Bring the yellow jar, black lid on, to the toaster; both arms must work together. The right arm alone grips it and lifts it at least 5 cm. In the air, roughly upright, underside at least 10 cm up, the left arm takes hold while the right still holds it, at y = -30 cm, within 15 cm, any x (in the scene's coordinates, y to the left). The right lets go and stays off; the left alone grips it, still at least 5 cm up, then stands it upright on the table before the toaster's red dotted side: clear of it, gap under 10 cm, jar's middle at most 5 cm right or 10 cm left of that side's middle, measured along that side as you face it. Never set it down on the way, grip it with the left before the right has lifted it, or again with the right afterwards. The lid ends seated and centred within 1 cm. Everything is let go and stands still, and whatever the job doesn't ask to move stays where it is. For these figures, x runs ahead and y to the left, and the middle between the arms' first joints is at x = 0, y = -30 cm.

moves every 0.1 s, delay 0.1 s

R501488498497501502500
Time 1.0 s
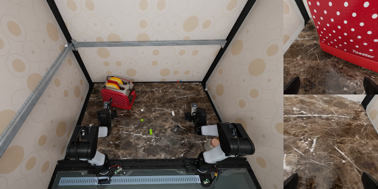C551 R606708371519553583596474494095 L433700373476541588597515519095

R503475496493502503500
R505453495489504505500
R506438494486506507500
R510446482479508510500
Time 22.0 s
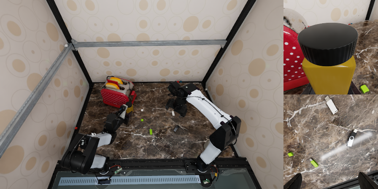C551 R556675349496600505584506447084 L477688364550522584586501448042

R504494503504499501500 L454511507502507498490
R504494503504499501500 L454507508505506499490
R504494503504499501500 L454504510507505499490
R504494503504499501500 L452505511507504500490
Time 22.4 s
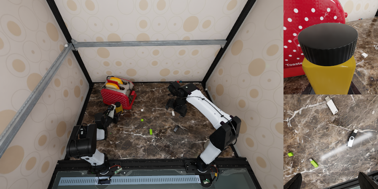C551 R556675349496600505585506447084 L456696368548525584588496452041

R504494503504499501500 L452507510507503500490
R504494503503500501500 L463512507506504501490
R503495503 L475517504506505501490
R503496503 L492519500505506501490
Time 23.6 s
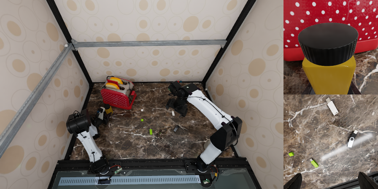C551 R556674349496600506585507448084 L434711374546519587588501453041

R503496502 L505506494
R503496502 L505506494
R502496502 L505506494
R502496502 L505506494
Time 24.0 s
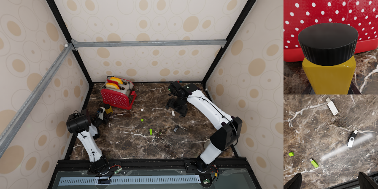C551 R556674349496600506585507448084 L434711374546518587588501452041

R502496502 L505506494
R502496502 L504506494
R502496502 L504506494497501498490
R502496502 L504506495497501498490
R501496502 L504506495497501498490
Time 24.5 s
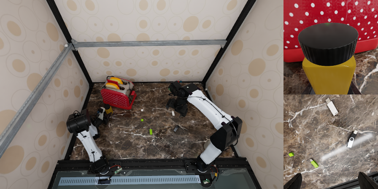C551 R557674349496600506585507447084 L434711374547518586588502452041

R501497502 L504506495497501498490
R500497501 L504506495497501498490
R500499501 L504506495497501498490
L504506495497501498490
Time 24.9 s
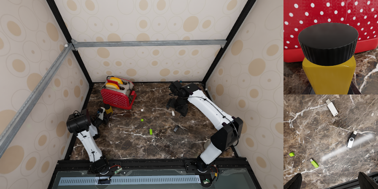C551 R557673349496600507585508447084 L434711374547518586588502452041

L504506495497501498490
L504506495497500498490
L504506495497500498490
L504506495497500498490
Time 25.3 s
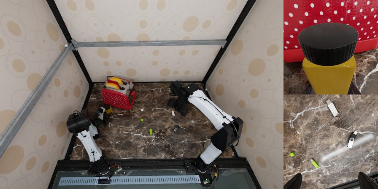C551 R557673349495600508585508448084 L435711374547517586588502452041

L504506495496500498490
L504506495496500498490
L504506495496500498490
L504506495496500498490
L503506495496500498490
L504506495496500498490
L503506495496500498490
L503506496496500498490
L502503498498500499535
L500500500500500500535
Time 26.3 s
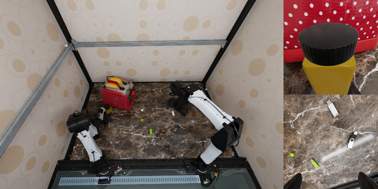C551 R557673349495600508585508448084 L435711374547517587588503452042

L500500500500500500531
hold
L497497495
L494495490
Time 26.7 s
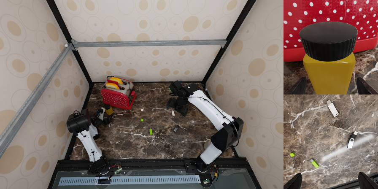C551 R557673349495600508585508448084 L435711374547518586588502452075

L490490481499500501500
L488484477
L491479481501502503500
L492474481499503504500
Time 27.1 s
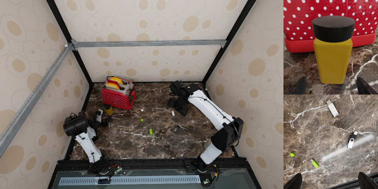C551 R557673349495600508585508448084 L431710368545520587589500454075

L494474479494503505500
L496478480493503504500
L499486482493503502500
L504501488492503499500
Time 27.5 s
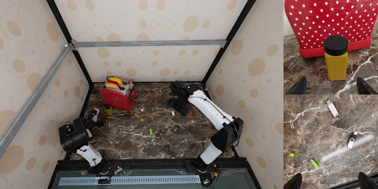C551 R557673349495600508585508448084 L427700363544523587588507454075

L504505493494502498500
L502498498
L500492501
L499490502503501501500
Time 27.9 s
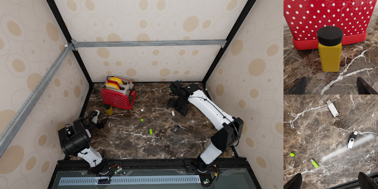C551 R557673349495600508585508448084 L428703360545529584588500452075

L499490502503501502500
L499489503503501502500
L499489503503501502500
L498489503503501502500
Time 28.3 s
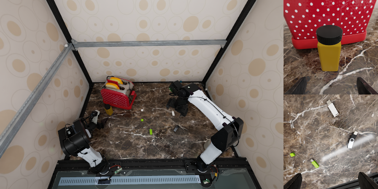C551 R557673349495600508585508448084 L428704360546529584588500452075

L498488503504501502500
L498488503504501502500
L498487504504501502500
L498488504504501502500
L498488504504501502500
L498488504504501502500
L498488504504501502500
L498488504504501502500
L498488503504501502500
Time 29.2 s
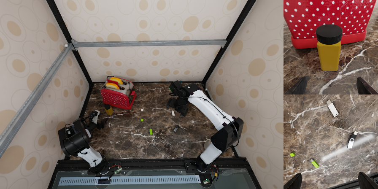C551 R557673349495600508585508448084 L428704360546530584588500452075

L499490502503501501500
L500495501
hold
hold
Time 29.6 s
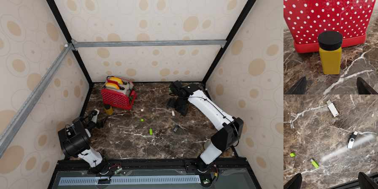C551 R557673349495600508585508448084 L428701361546528584587502452075

hold
hold
hold
hold
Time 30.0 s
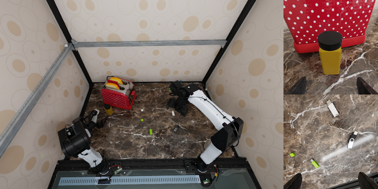C551 R557673349495600508585508448084 L428701361546528584587502451075

hold
hold
hold
hold
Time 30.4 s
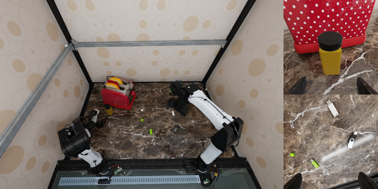C551 R557673349495600508585508448084 L428701361546527584587502451075

hold
hold
hold
hold
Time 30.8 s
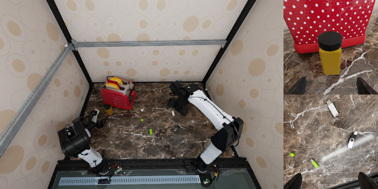C551 R557673349495600508585508448084 L428701361546527584587502451075

done
